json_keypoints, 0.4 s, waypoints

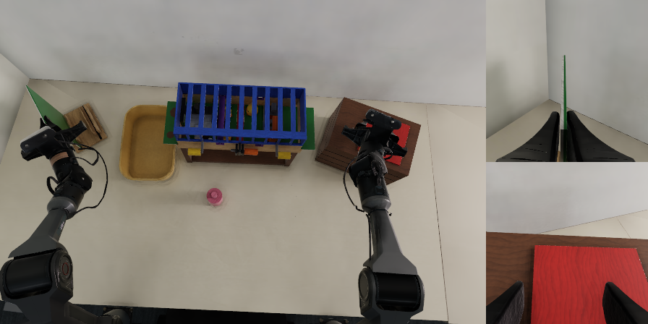R 548 -381 185, 70 -38 -60, -38 -91 13, 60. L 507 507 198, 80 57 -18, 59 -81 1, 4. Camera 195 -3 1002, 28 -2 -96, 5 -100 3
{"right": {"points": [463.7, -335.4, 257.3, 563.4, -344.7, 180.0, 532.6, -417.9, 190.6]}, "left": {"points": [411.1, 437.8, 219.5, 513.9, 497.1, 198.2, 500.0, 516.4, 198.0]}}

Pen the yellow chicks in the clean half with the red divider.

{"right": {"points": [463.6, -334.3, 235.9, 563.3, -343.5, 158.6, 532.5, -416.8, 169.3]}, "left": {"points": [411.7, 438.0, 217.6, 513.5, 498.7, 196.1, 501.8, 514.9, 196.0]}}
